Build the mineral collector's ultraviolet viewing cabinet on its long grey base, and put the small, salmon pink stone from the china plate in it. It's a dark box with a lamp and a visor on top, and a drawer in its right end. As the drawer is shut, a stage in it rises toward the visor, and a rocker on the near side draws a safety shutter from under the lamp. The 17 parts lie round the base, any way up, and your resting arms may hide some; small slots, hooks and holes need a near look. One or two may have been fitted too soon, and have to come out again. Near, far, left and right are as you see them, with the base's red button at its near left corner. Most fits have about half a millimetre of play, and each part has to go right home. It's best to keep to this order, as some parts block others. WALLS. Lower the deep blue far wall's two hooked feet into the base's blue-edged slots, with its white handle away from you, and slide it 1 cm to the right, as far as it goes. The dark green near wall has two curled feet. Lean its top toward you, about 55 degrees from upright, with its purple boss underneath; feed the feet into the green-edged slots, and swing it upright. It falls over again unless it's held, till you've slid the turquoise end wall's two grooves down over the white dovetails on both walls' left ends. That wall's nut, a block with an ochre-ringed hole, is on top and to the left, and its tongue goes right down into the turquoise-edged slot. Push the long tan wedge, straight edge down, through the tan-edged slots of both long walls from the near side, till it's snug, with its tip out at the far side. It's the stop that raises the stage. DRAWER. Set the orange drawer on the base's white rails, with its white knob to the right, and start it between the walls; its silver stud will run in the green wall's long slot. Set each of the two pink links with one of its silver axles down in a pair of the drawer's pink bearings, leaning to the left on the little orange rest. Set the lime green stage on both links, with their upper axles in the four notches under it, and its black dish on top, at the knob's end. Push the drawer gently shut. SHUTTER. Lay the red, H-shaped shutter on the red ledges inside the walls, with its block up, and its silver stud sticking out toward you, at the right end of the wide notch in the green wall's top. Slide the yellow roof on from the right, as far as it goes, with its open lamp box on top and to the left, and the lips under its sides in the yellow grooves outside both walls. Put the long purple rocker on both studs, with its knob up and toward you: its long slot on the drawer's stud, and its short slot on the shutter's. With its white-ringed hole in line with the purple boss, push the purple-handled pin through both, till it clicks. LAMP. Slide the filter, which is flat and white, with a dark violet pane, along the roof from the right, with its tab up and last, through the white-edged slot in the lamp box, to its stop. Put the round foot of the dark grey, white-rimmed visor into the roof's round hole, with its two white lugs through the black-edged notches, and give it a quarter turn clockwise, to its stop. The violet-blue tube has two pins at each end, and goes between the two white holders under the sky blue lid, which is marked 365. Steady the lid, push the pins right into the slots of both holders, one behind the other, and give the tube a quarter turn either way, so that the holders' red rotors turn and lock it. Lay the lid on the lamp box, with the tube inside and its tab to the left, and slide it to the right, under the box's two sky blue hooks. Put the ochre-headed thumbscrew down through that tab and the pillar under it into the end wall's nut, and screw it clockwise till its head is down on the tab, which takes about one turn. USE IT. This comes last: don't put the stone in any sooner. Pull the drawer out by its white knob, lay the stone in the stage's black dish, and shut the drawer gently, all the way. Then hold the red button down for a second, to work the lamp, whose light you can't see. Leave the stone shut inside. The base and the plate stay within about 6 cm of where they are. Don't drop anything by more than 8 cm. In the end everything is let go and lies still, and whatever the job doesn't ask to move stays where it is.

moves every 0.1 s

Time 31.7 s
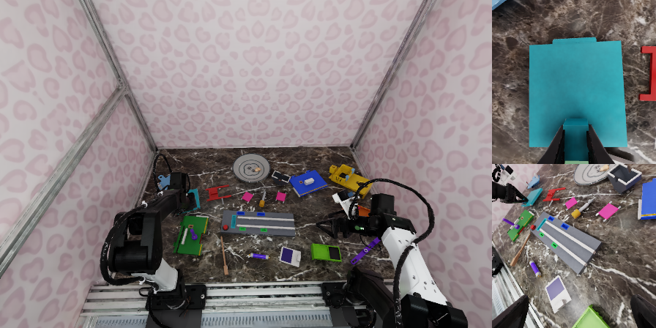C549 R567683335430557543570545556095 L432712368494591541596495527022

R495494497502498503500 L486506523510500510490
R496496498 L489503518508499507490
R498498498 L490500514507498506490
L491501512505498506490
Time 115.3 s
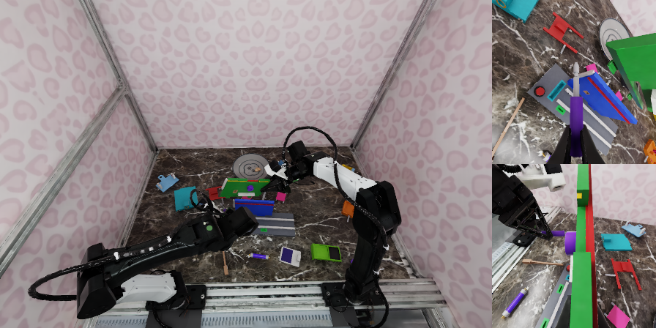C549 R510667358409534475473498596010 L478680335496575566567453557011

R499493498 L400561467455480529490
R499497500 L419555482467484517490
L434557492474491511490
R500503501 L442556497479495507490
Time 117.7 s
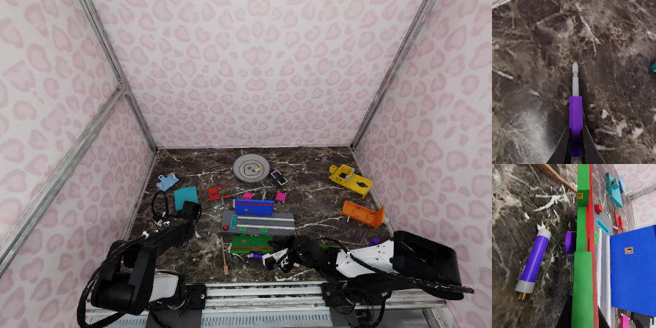C549 R518709322429552549492426567010 L421718337450582529546497589011

R506488516506511506491 L510507497497502494490
R506487516506511506491 L508504499499501495490
R506487516506510506491 L505501501
R506487516506510506491 L502500501
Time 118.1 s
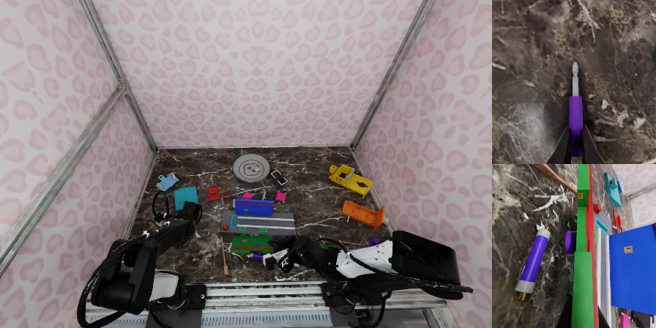C549 R519709322429550549494426567010 L424719336455585528548497588011

R504488515506509505491
R503488515506509504491 L501499502
R503488515506508503491
R503488515506508503491
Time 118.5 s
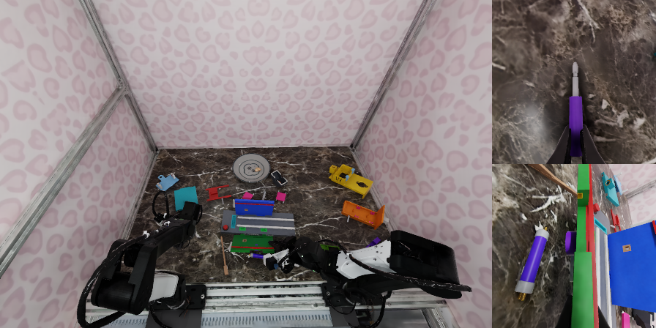C549 R519709322429549550496426567010 L424719336455585528548497588011

R503488515506507502491
R503489514506507502491
R503489514506507502491
R503489514506507502491
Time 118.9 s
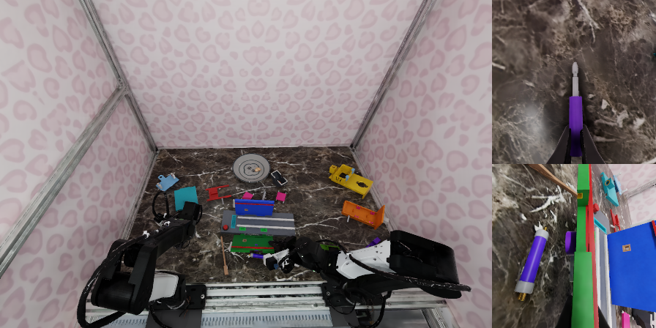C549 R519709322429549550497426567010 L424719336455585528548496588011

R503489514506507502491
R503489514506507502491
R503489514506507502491
R503489514506507502491
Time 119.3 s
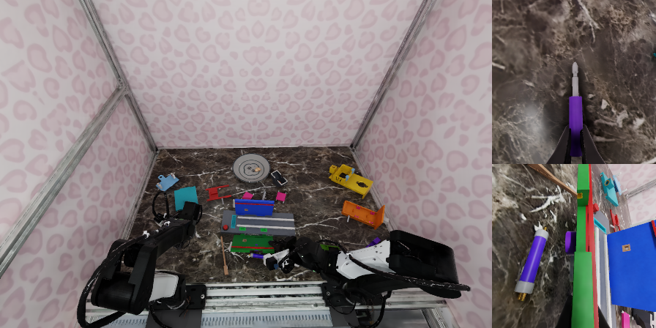C549 R519709322429549551497426567010 L424719336455585528548496588011

R503489514505507502491 L500499501500501500514
R503489514505507502491 L500499501500501500506
R503489514505507502491
R503489514506507502491 L498498501
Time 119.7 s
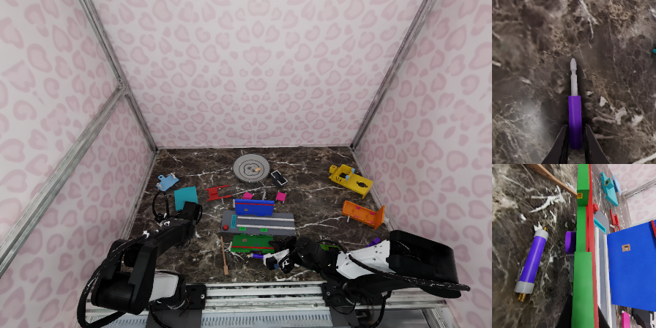C549 R519709322429549551497426567010 L425720336457586528548495588017

R503489514506507502491 L497498500
R503489514506507501491 L497498500
R503489514506507501491 L498498500
R503489514505506501491 L498498500
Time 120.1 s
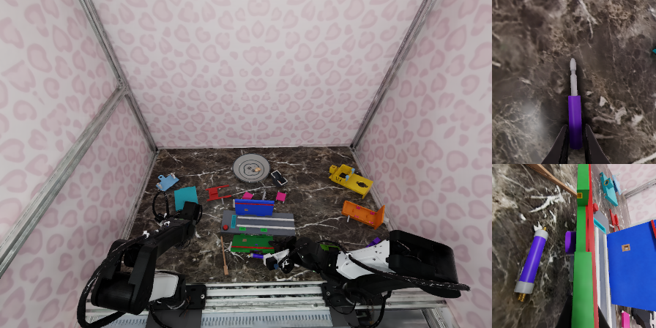C549 R519709322429549551497426567010 L425720336457586528548496587017

R503489514505506501491 L498498500
R503489514505506501491 L497498500
R503489514505506501491 L498499500
R503489514505506502491
R503489513505506502491
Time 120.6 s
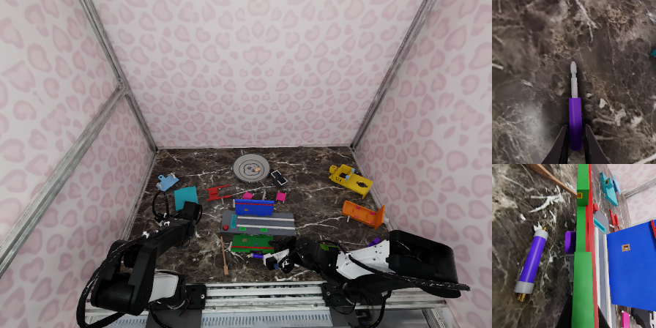C549 R519709322429549551497426567010 L424719336456585529548496587017

R503489513505506501491
R503489514505506501491
R503489514505506501491
R503489513505506501491
R503489513505506501491
R503489514505506501491
R503489514505506501491
R502492510504505501491 L499496482494496502500
R502494507503504501491 L499492465488493503500
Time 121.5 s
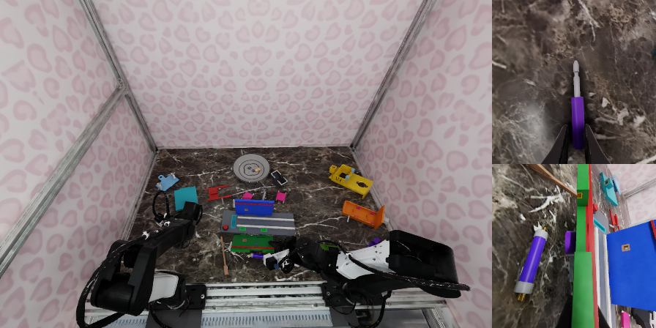C549 R519709322429548551497426567010 L424719334455585526548499588017

R501495504502503500491 L520485468484509497500
R501496501501501500491 L539481478482525489500
R500496499 L548485487478539480500
R500497498500500500491 L549493488473546474500
